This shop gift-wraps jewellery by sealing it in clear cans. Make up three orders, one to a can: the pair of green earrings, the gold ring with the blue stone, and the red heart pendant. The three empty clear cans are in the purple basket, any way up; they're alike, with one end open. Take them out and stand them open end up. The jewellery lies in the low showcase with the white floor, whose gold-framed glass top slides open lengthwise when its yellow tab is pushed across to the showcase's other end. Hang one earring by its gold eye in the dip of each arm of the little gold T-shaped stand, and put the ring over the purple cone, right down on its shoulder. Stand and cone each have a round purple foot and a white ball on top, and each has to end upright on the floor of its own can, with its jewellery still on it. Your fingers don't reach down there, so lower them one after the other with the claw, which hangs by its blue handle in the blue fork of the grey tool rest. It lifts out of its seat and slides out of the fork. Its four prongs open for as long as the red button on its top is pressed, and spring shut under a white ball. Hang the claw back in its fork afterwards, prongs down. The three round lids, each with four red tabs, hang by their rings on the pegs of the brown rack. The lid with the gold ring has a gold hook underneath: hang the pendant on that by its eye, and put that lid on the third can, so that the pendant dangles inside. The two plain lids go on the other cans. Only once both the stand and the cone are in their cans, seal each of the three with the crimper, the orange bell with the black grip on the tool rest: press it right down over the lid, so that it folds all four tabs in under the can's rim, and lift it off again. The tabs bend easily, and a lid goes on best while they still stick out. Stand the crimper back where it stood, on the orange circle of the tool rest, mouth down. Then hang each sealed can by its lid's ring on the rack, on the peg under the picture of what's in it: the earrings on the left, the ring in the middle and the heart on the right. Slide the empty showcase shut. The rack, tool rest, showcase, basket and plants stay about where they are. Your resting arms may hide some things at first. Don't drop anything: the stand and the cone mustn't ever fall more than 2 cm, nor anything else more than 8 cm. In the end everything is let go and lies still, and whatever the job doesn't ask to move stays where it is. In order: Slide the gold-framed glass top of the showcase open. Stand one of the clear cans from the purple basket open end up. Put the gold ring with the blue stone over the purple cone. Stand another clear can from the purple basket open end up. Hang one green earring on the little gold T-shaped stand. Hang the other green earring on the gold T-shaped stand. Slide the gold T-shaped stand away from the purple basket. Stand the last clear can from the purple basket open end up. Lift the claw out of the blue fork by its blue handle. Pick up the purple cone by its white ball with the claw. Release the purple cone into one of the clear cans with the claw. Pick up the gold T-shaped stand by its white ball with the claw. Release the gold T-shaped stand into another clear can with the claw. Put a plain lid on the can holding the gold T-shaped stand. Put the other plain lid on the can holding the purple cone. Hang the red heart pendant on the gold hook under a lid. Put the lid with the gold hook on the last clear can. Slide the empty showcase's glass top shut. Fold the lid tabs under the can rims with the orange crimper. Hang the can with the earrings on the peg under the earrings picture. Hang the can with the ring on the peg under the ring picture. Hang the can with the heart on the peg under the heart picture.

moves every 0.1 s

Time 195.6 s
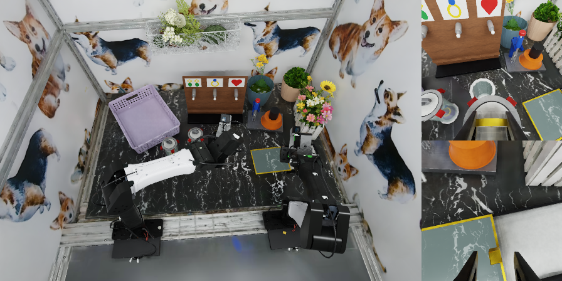C558 R580726375506580560600498492039 L509688374523550583597494477030

R506499501501504498500 L486505504502492504490
R505499501501503499500 L487506503501494505490
R503500501 L488506503501494505490
R502499502 L489506502501495505490
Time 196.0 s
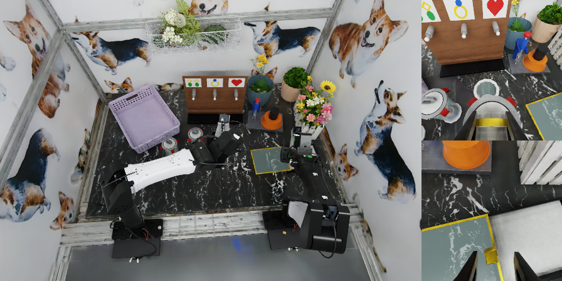C558 R581727374509580559599497489039 L508688375519550585598496480030

R501499502 L492505502501497504490
R501498503 L496504501500498503490
R500498503 L498503500
R500499502 L499503500
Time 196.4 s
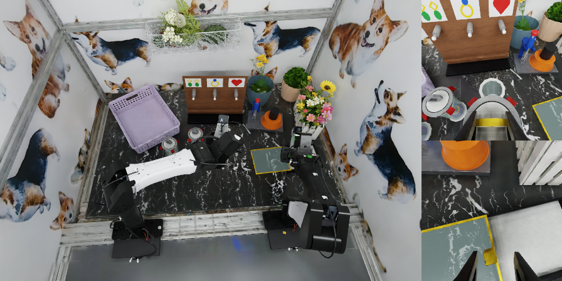C558 R581726375509580560599497489039 L506689375515550585599499483030

hold
hold
L501498500
L501498500
L501498500
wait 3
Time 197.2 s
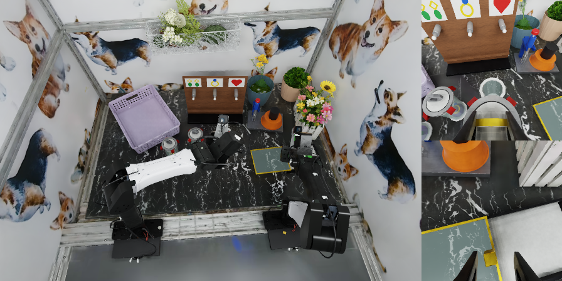C558 R581726375509579560599497489039 L506689375515550585599499483030

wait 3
R499503500 L501499505
R498506500 L501498511
R497514499 L504496521501501500490
R497519500 L505496530
